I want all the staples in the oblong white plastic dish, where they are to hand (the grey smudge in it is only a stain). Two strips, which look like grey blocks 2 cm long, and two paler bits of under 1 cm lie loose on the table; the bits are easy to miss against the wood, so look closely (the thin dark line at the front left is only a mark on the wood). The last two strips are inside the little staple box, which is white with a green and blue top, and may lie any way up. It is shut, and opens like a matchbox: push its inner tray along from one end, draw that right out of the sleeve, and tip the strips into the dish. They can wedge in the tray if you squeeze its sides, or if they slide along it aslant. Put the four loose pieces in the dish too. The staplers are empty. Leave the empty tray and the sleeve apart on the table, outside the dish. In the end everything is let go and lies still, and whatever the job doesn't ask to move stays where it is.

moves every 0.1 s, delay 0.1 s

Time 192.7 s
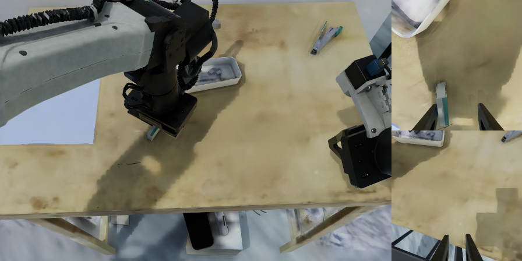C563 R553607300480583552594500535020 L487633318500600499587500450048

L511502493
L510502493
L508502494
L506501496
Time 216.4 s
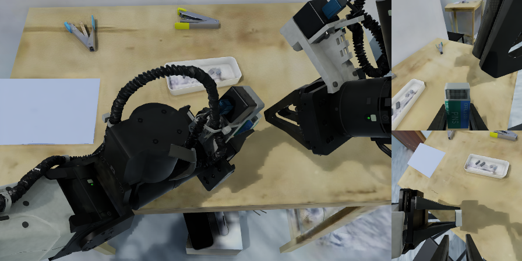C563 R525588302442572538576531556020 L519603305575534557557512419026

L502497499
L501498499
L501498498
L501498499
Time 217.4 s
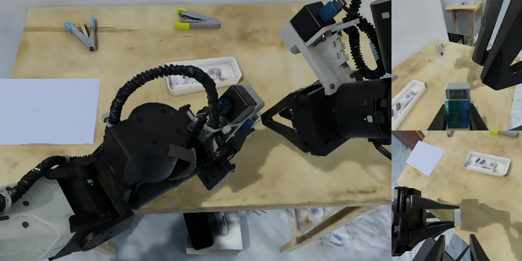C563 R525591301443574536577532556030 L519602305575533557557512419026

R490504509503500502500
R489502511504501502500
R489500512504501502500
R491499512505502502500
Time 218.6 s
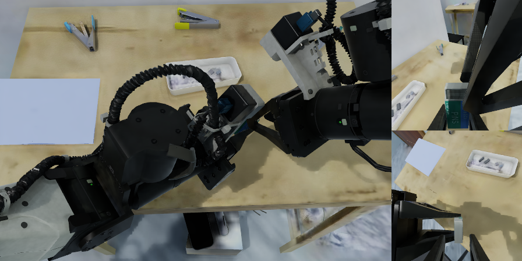C563 R521594303442573536575532557030 L519602305575533558557512419026

R500497504
R501499502
hold
hold
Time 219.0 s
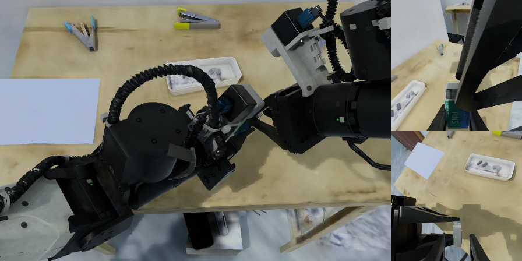C563 R521594304442572538576531556030 L519602305575533558557512419026

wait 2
R500500499500499500495
R500500499500499500495
R500500499500499500494
R500500499499500500494
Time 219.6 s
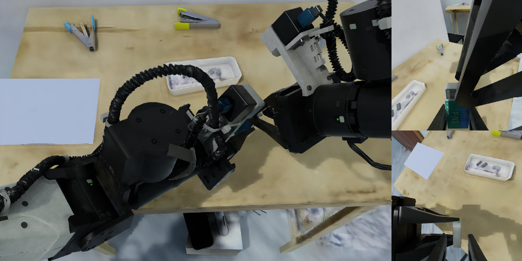C563 R521594305442572539577531556025 L519602305575533558557512419026

R500500499499500500494
R500500499500500500494
R500500499500500500494
R500500499500500500494
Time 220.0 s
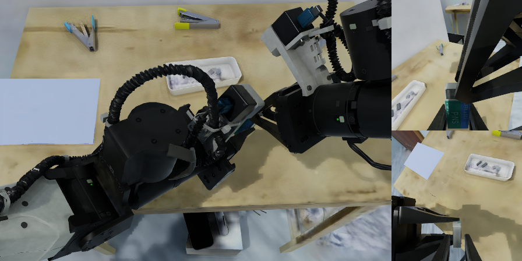C563 R521594305442572539577531556017 L519602305575533558557512419026

R500500499500500500494
R500500499500500500495
R500500499500500500495 L499504499499500501500
R500500499500500500495 L498507498498500502500
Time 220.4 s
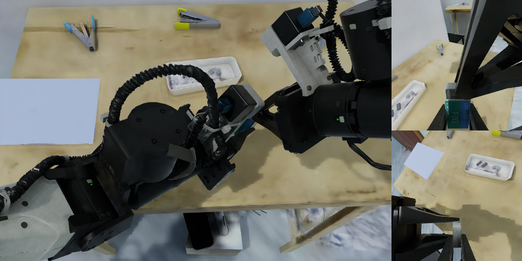C563 R521594305442572539577531556008 L519602305575533557557512419026

R500500500500500500495 L497512497497500503500
R500499500500500500495 L495517496496500505500
R500499500500500500495 L493523495495500506500
R500499500500500500507 L491529494494500508500
L490535493493500509500
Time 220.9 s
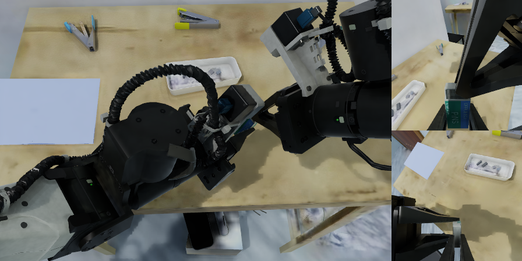C563 R521594304442572538576531556007 L519602305575533557557512419026

L488541491492500511500
L486547490491500512500
L485553489490500513500
L483557488490500514500
R500498501 L482560488489500515500
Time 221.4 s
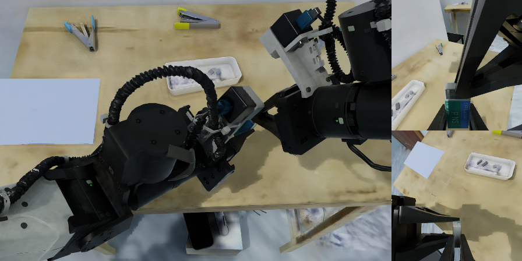C563 R521594304442572538576531556007 L519602304575533557557511418026

R501498502 L482562488489499516500
R501497502 L481564488488499517500
R500497502 L481563488488499517500
R499497501 L481563489488499517500
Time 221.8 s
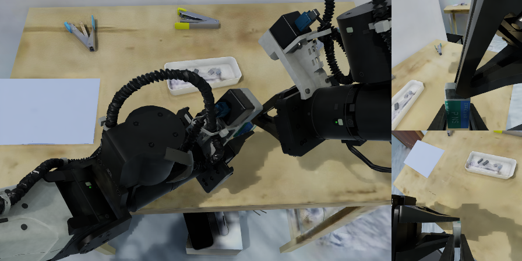C563 R521595304442573537576531557007 L519603304576533556556511418026

R499497501 L481563489488499517500
R499497502 L481563489488499517500
R500497502 L482562489488499517500
R499497502 L482562489489499517500
R499497502 L483559489489499516500
R499495503 L484549491490499514500
R498494504 L490526495494499509500
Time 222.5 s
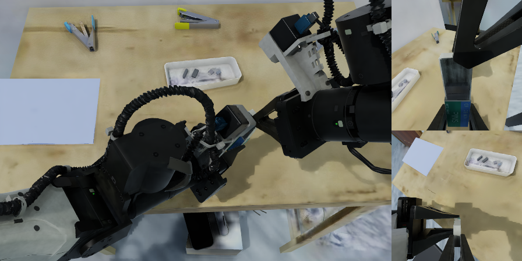C563 R521595304443573537577531556007 L513621300569551551554510417026

R499496502 L504489504
R500498500 L514467511507499491500
L514466511508499490500
L513468511507500490500
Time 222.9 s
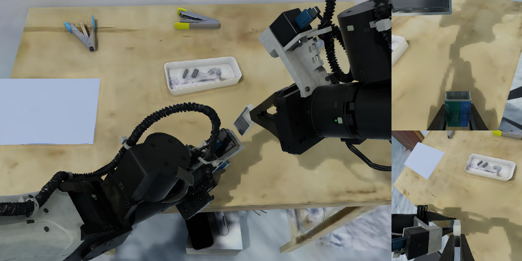C563 R520594304442572539576531557007 L511626298565558549554511417026

L511472508506500491500
L509477506505500493500
L506483504504500495500
L503492502502500497500
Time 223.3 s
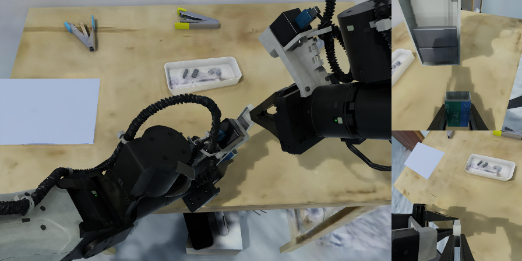C563 R520594304442572539576531557007 L513620301568551552555511417026

hold
hold
L499503499
L499503499
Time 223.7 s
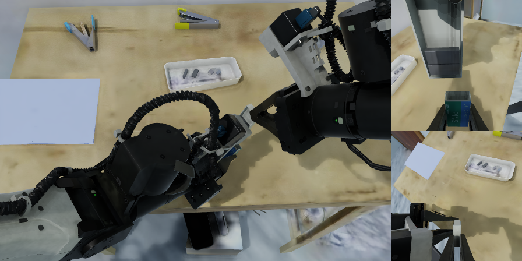C563 R520594304442572539576531557007 L514618301569549553555511417026

L499503499
L499503499
L499503499
L499503499
L499503499
L499503499
R499502505 L493505504499498501500
R498502511 L487506510499496501500
R496504522500501499500 L477509518498493502500
R494509530500502498500 L468512523497490503500
R491515541500502497500 L454515520492488507500
R489514550502502498500 L444517513488487510500
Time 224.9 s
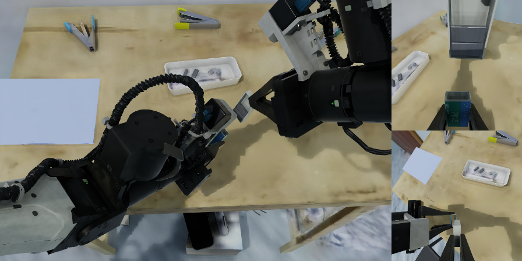C563 R520594311444573540578531555007 L506619309563550559563511423026

R486511565504503498500 L429517501481485515500
R484510573506503498500 L419519490474483518500
R482511583507503498500 L413525480468481520500
R483514588507502497500 L412529475463480520500
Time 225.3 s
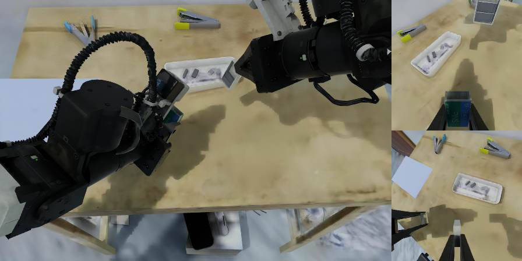C563 R516595328446573542580529553007 L487617314548561563574509434026

R486528581504502496500 L417528473462479518500
R490542570500502494500 L421524472463479516500
R496556540495501493500 L429520469465479513500
R500563519491501492500 L435517468466480510500
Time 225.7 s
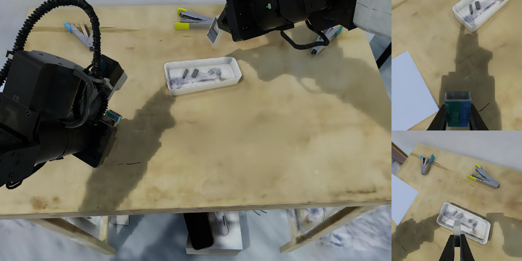C563 R510600353448572546581526552007 L462621313523583551588505452026

R504560502490500492500 L444516468468481507500
R504553499491500493500 L451518469469482506500
R503543498494500492500 L462525468469486505500
R503538497496501491500 L470530467469488504500
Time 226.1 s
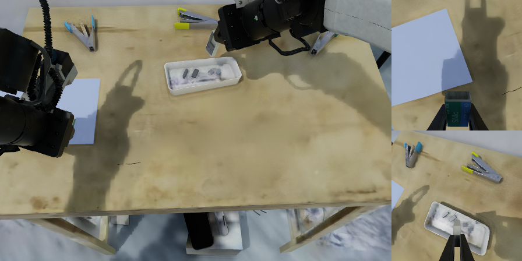C563 R510612355451577541582526551007 L443622311507593535596504472026

R501532496500501487500 L481533467471492503500
R499530495502501484500 L489533469474495502500
R496530493506500478500 L496530472477498501500
R494528491508500474500 L498527474480498501500
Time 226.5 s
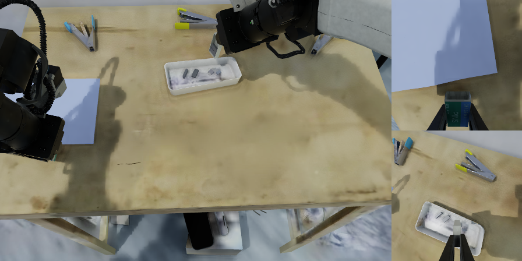C563 R510614355459579545585515550007 L437631306500599515598503480026

R495528491511501470500 L499520477483499500500
R498526492513502467500 L500516478485499500500
R501527494514503465500 L500512480487499499500
R503527495515504464500 L500509481488499499500
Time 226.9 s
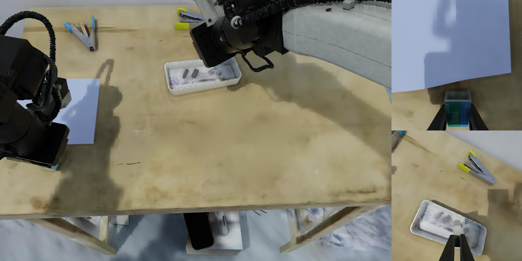C563 R505614353475580555585490552007 L436635305499600510598503480026

R505530497516504464500 L500507482489499499500
R505530498517504464500 L500507482489499499500
R505529499518504464500 L500507482489499499500
R504528499518505464500 L500507482489499499500
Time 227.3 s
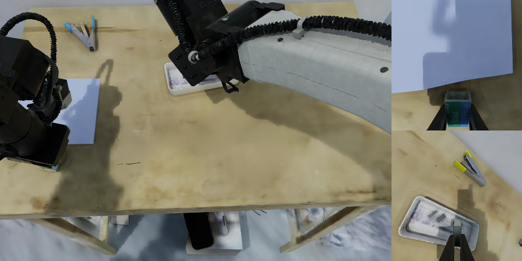C563 R502616350498574567577458548007 L436636305499600509598503480026

R505528498518505464500 L500506483490499499500
R505527498518505465500 L500503485492499499500
R505522499518504469500 L500502487494499500500
R506519500517504472500 L500502491496500500507
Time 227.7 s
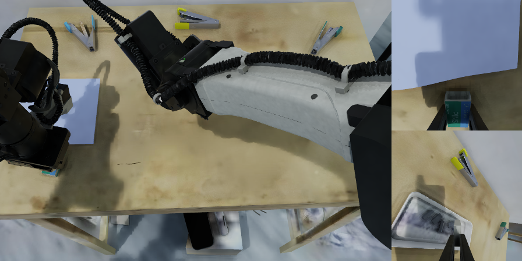C563 R500621349520557579558428538007 L436637301500600501598500481026

R508517500512504480500 L499501495
R509517499507504485500
R509518498504504490500
R508520497502503491500
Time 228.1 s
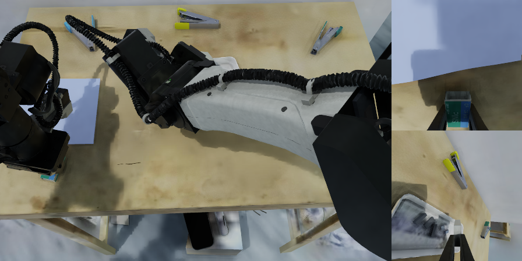C563 R500619350526547584549418530007 L436637300500600499598500481026

R507521496501503492500
R506523495501503493500
R505521495500502494500
R503514495500501496500
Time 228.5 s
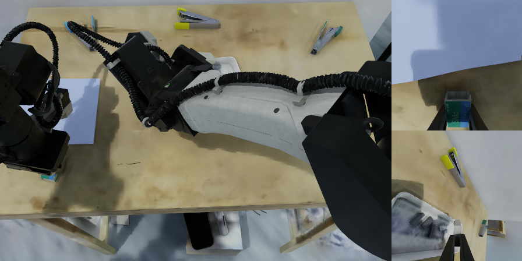C563 R502623350530545584546416529007 L436637300500600499598500481026

R501504498
R500498500
R500498501
hold
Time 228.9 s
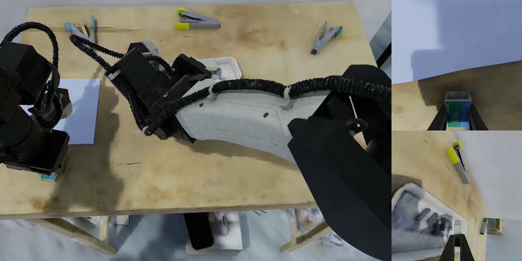C563 R502625349531544584544415528007 L436637300500600499598500481026

hold
hold
R499490501501500502500 L500501500500500500520
R498480501502500504500 L500500500500500500520
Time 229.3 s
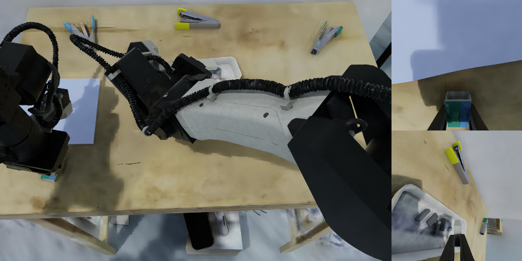C563 R502625349531544584545415528007 L436637300500600499598500481029

R497463502505500507500 L500500501501500500512
R496446503507500510500 L500499502
R506435487509499515500 L500499502
R516430471509498520500 L500499502
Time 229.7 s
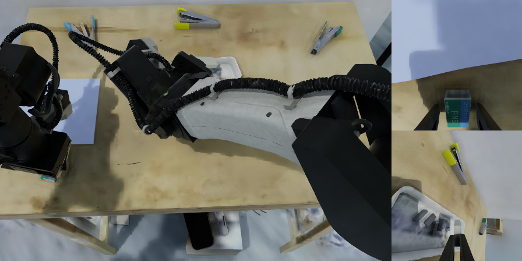C563 R502622349531543585546415526007 L436637300500600499598500481044

R527446453507498521500 L500495503503500500500
R527465447505497523500 L501490505505500499500
R524489448501496520500 L501481507509500499500
R522505453498496518500 L502472510512500498500
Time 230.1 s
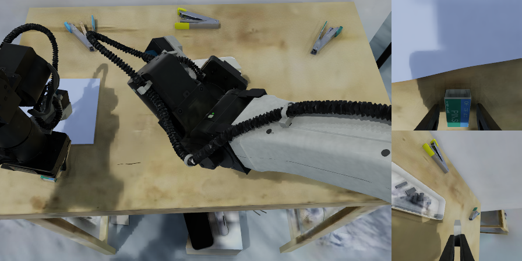C563 R515610331524542587555420524007 L436636300500600500598500481045

R512517469496497512500 L502463513516500497500
R505525480494498508500 L502460513518500497500
R497528491494499504500 L502461512517500497500
R496532495493499501500 L502465510515500497500
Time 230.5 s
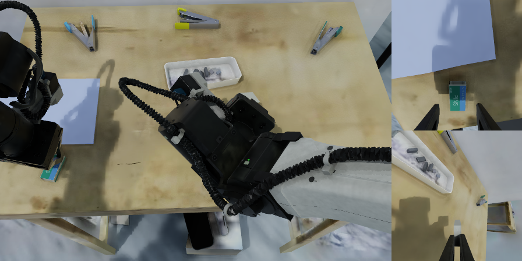C563 R521616323522547586557422528007 L437627303503599516598500481045

R495534497493499499500 L501473508511500498500
R496532497493499499500 L501478506509500499500
R496523497495499500500 L501484505506500499500
R495517498496499502500 L501487504504500499500
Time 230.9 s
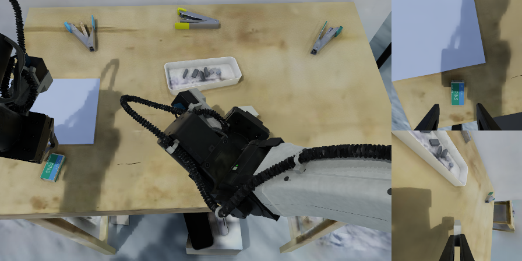C563 R521626322525550583552421532007 L437620305505597525598500481045

R495511499497499503500 L501490503503500500500
R494507499497499504500 L501491503
R495505499497499504500 L500491503
R495504499498499504500 L500491503
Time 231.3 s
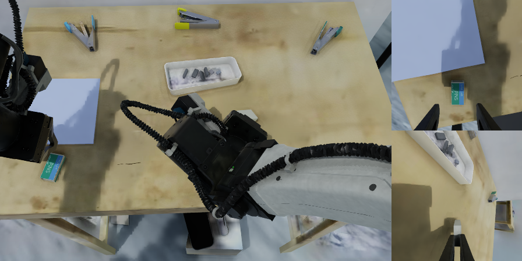C563 R521628322526551582551421533007 L437619305505596526598500481045

R495504499498500504500 L501491503
R495504499498500504500 L501492503
R496504499498500503500 L500494504
R496502499 L500496503
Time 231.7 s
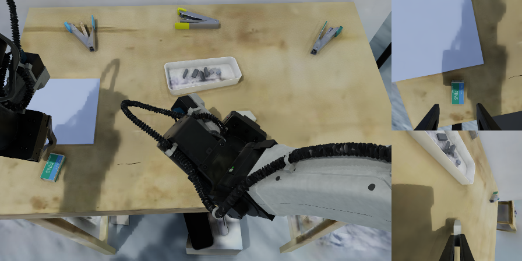C563 R521629322525552582552422534007 L437618305506596528598500481045

R497500500 L500498502
R498499500
R498499500
hold
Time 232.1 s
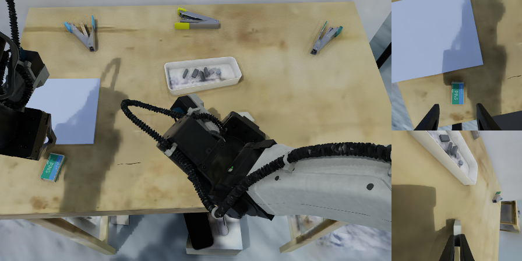C563 R520630322523553581554423534007 L437617305506596528598500481045

hold
R502500499
R502500499
hold
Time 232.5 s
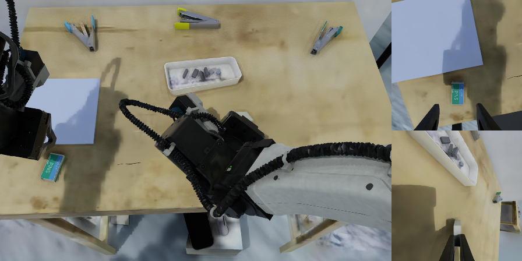C563 R520629322523553581554423535007 L437617305506596528598500481045

hold
hold
hold
R500499500500500500519
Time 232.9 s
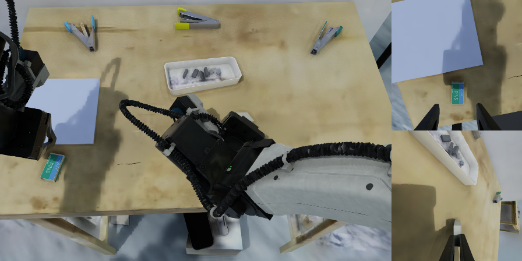C563 R520630321524554581554423535007 L437617305506596528598500481045

R501499500500500500519
R500499501500500500512
R500499501
R499499496
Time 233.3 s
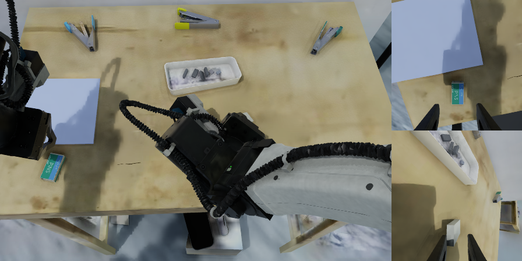C563 R520630321524554581554423535025 L437617305506596528598500481045

R498499492
R496499484
R495498478
R501488475
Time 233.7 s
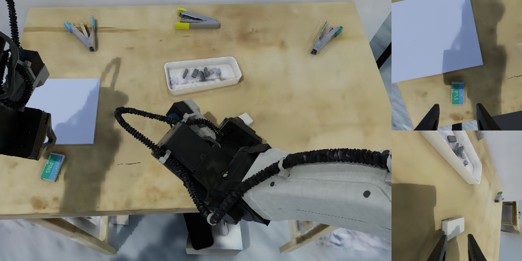C563 R518630318522555581553424537025 L437617305506596528598500481045

R507477475
R516462483503503500500
R521451489504503501500
R524453493504503500500
